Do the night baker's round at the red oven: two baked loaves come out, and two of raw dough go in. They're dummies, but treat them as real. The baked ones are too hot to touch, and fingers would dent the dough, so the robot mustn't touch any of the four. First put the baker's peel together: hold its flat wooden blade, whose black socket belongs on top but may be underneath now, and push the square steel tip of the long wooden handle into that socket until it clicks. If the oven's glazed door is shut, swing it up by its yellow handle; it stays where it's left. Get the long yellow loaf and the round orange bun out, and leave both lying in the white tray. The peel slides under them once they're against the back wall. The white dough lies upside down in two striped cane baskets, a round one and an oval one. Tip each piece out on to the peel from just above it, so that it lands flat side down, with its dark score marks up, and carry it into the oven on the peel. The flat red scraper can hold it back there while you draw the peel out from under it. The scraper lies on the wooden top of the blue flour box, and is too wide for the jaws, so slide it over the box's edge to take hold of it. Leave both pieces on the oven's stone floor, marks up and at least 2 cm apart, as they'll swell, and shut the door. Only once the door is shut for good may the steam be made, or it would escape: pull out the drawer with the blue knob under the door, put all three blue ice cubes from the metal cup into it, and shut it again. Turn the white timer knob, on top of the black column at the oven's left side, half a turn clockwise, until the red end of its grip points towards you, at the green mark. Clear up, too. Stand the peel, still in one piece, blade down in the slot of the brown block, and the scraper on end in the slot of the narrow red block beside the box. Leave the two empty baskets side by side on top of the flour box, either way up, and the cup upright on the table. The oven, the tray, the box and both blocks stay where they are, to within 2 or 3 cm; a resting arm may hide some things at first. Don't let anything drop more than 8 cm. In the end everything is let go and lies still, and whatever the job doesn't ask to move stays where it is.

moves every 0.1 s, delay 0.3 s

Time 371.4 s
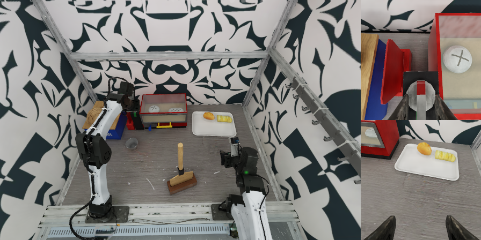C551 R566681350485553583598498519069 L432674418498581559600499505035

L500499501501499500486
L500498501
L501498501
L501498501
L501498501500517513500
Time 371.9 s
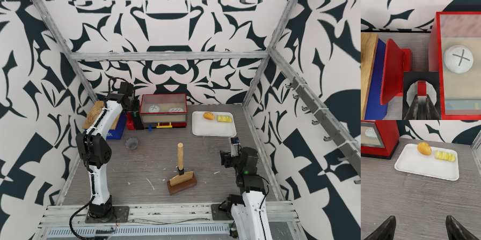C551 R566681350485553583598498519069 L432675418497581559600500505010

L501498501500535526500
L501498501500550538500
L501498501500558545500
L500498501501562550500
L498498501501564553495
L497499501502565555494
L497499501502566556493
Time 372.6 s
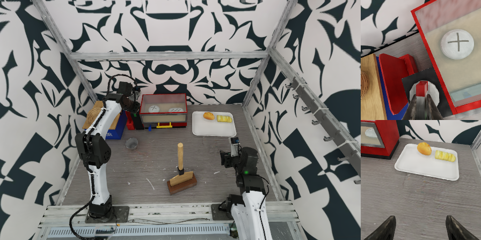C551 R566681350485553583598498519069 L432675418501581558590525464015

L497499501502567558492
L496500501502567559491
L496500501502559552491
L496500501502549545490
L496501502502533532490
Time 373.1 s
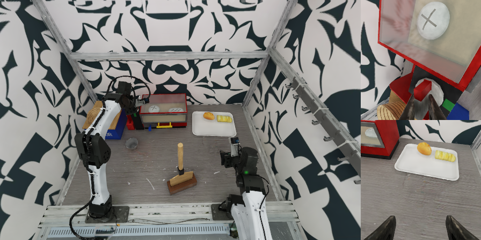C551 R566681350485553583598498519069 L433674418503581558521556420019

L496502502502519522490
L496503503501510515514
L496503503501505511512
L497503503501502507509
L500501500500501504500
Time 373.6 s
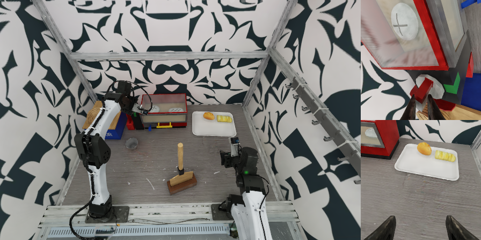C551 R566681350485553583598498519069 L432674417502581558461554425017

hold
L502500498
L502499497
L503497496
L503489490
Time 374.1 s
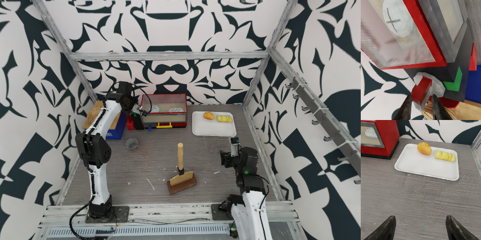C551 R566681350485553583598498519069 L431674418498581559454551427028

L503481484
L503476480
L504470478
L504470479
L503472482
L502474485
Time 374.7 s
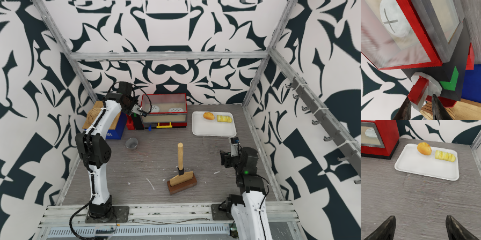C551 R566681350485553583598498519069 L431675417497582557454550427028

L501476487
L501476487
L501476487
L501476487
L501477487
L501476487
L501478488
L502481492503499499500
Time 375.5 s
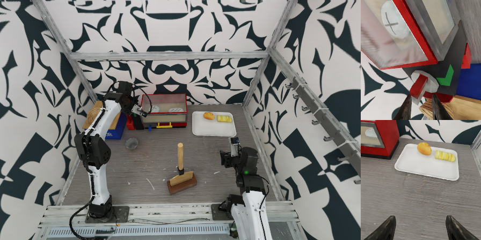C551 R566681350485553583598498519069 L431673416497582557453549427028

L502485495503499499500
L502486495503499499500
L502487496503499499500
L503487496502499499500
L503488496
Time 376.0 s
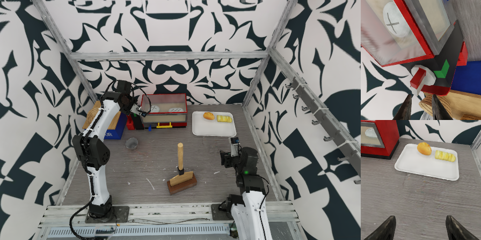C551 R566681350485553583598498519069 L431670414497582557453549427028

L503488496
L503488496503499499500
L503488496503499499500
L503488497503499499500
L503488497503499499500
L503489497503499498500
L503488497503499498500
L503488497503499498500
L503488497503499498500
L503488497503499498500
L503488497503499498500
L503490497
L503494498
hold
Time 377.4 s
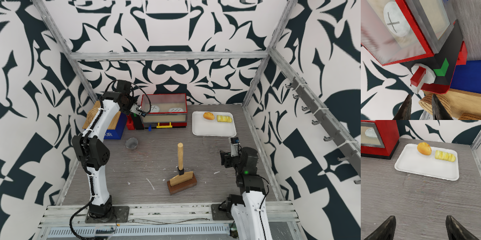C551 R566681350485553583598498519069 L431669413497582557454549427028

L501504501
L501504501
L501505501
L501504501499483487510
L501504501499466474510
L501505501499452463506
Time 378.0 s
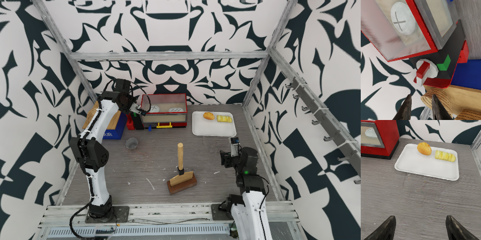C551 R566681350485553583598498519069 L431666412497580559455552428028

L501504501500445458500
L501504501500442455500
L501504501500440454500
L500505501500439453500
L500505501500438453500
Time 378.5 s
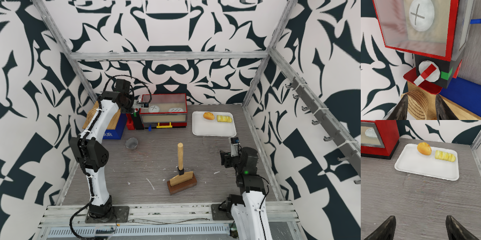C551 R566681350485553583598498519069 L431666412497580560508560420037

L500505501500438452500
L500504501500438452500
L500505501500438452500
L500504501500438453500
L500504501500438453500
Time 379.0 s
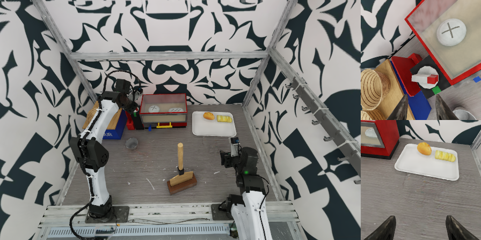C551 R566681350485553583598498519069 L431666412497580560584534458037

L500504501500439453500
L501504501500447459500
L501504501500456466500
L501508504499471477500
L501512507499483487500
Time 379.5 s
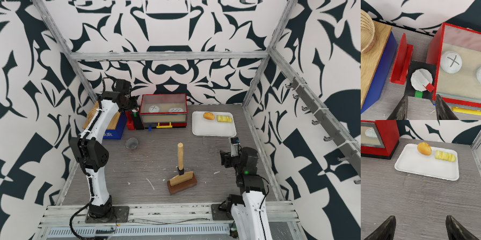C551 R566681350485553583598498519069 L431666412497580560593481530037

L501516510499492494500
L500520513499497497500
L500523514
L500527513
L500528511496500501500
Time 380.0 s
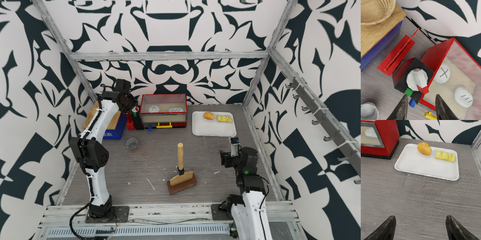C551 R566681350485553583598498519069 L431666413497580561572460556037

L500530511496500502500
L499530511496500502500
L499531512496500502500
L498530511496500502500
L498528509495500502500
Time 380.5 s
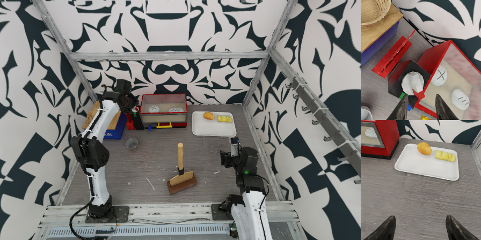C551 R566681350485553583598498519069 L432667415498578562571458556037

L498526507495500502500
L498523507496500502500
L498521506496501502500
L498521506496501502500
L498521506496501502500
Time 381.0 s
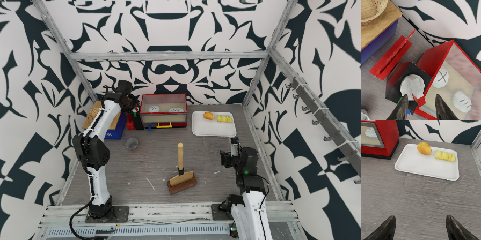C551 R566681350485553583598498519069 L432669416498579562571458556037

L498521506496501502500
L498521506496501502500
L499521506496501502500
L499518505497501502500
L499510504
L499502502
L499502502
L499502501
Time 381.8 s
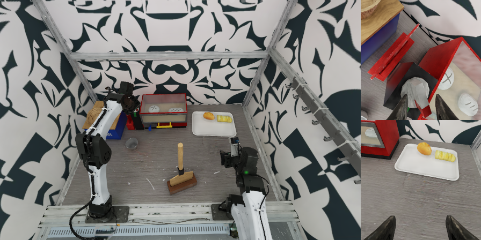C551 R566681350485553583598498519069 L432674417497581559571460558037

L499502501
L499502501
L499502501
L499503501
L499502501
L499502501
L499502501
L499503501499501501471
L499502501499501501471
L499502501499501501485
L501503502500501500494
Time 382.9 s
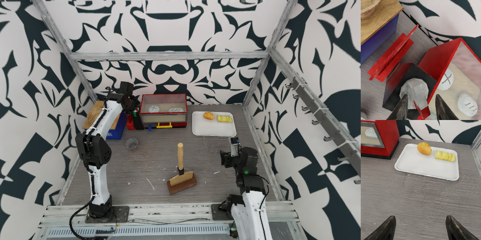C551 R566681350485553583598498519069 L432674418498580559572460557030

L501503502500501500494
L501503502500501500494
L501503502500514510490
L501503502499527520490
L501503502499538528504
L501503502499544533500
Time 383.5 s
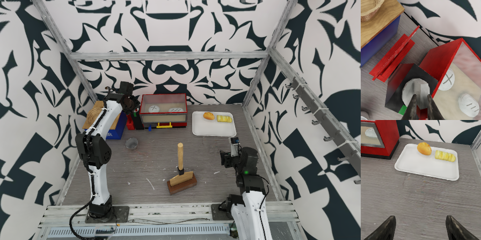C551 R566681350485553583598498519069 L432674417496581559573462557015

L501503502499540530500
L501503502499535526500
L501504502499523517500
L501503502500514511500
L500503502500507506517
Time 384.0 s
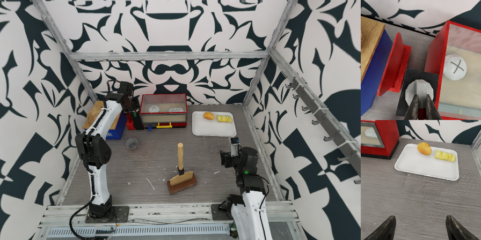C551 R566681350485553583598498519069 L432673417497580559597488522012

L500504502500504503517
L500504502500502502511
L500504502
L500504501
L499504501
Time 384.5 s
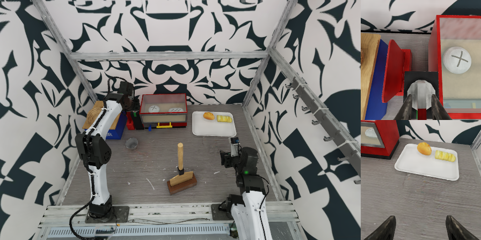C551 R566681350485553583598498519069 L432673418497580560600499507027

L500503500
L500501498
L500493492
L499484486
L498475479
L498466474
L499461475
L499462479
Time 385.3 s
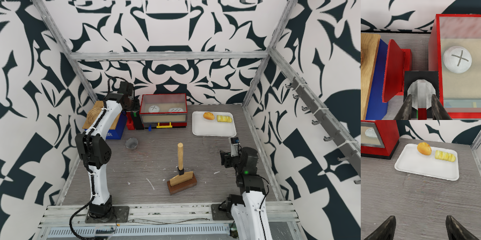C551 R566681350485553583598498519069 L432674417497581559600499506027

L499470485
L499478489
L499483492
L499483493
L499482494
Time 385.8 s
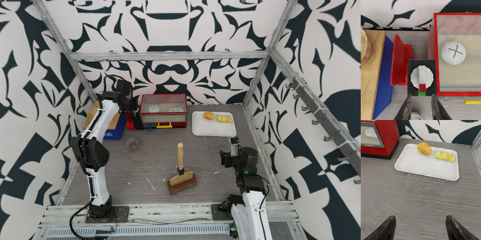C551 R566681350485553583598498519069 L432667411497582558600500505027

L499482494
L499482495
L499482495
L499482495
L499482495
L499482495
L499482495
L499482495
L499482495
L499482495
L499483496
L499484496
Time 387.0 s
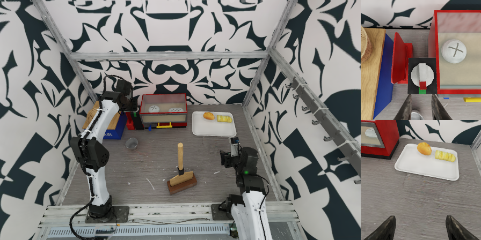C551 R566681350485553583598498519069 L432667411497582557600500505027

L499484496
L499485496
L499485496
L499485496
L499485496
L499485496
L499486496
L500489497
L500492498
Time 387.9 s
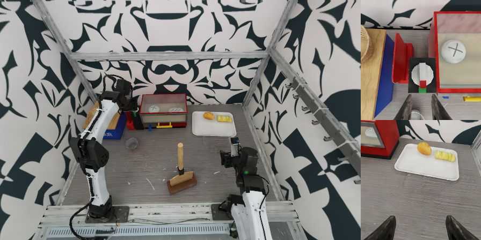C551 R566681350485553583598498519069 L432666410497582558600500505027

L500492498
L499492498
L499492498
L499493498
L499493498
L499493498
L499493498
L499493498
L499493498
L499495499
L500497500
hold
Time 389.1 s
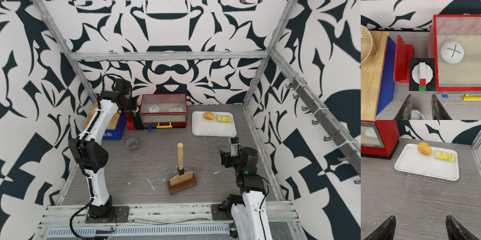C551 R566681350485553583598498519069 L432664410497581559600500506027

hold
hold
hold
hold
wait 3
L500500495
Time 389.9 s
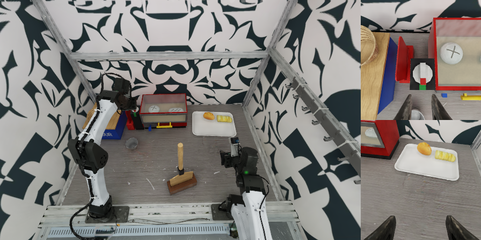C551 R566681350485553583598498519069 L432663410497580560600500506027

L500499489
L500496475499500500540
L500493465499500499540
L500492472500500499525
L500492475
L500499479
L500506478
L500504481
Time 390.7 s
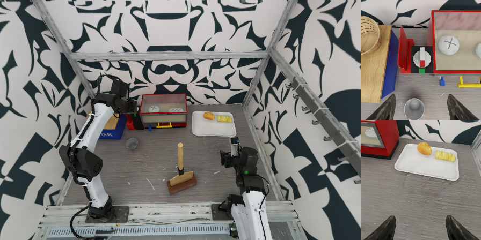C551 R566681350485553583598498519069 L432658400497580560600499506068

L499503485
L499503487
L499506488
L499507489
L499507489
